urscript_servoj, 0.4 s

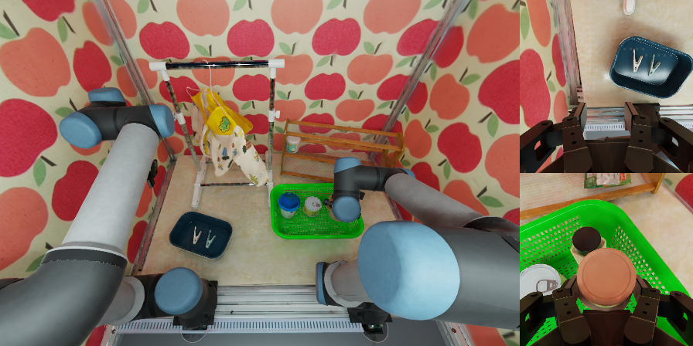R joints -187 -100 132 25 103 -161, 312 -262 129, 50 -29 -82, -50 -87 0, 58. L joints -176 -105 104 -74 -89 4, 301 463 332, -26 0 -97, 0 -100 0, 44. Camera -137 63 893, 65 1 -76, -1 -100 -2
servoj([-3.2622, -1.7426, 2.3101, 0.4301, 1.7988, -2.8043]) # right
rq_move(80) # right
servoj([-3.0731, -1.8397, 1.8194, -1.2866, -1.5544, 0.0688]) # left
rq_move(124) # left

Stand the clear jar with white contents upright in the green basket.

servoj([-3.2676, -1.6480, 2.3909, 0.2561, 1.7971, -2.8059]) # right
rq_move(201) # right
rq_move(123) # left
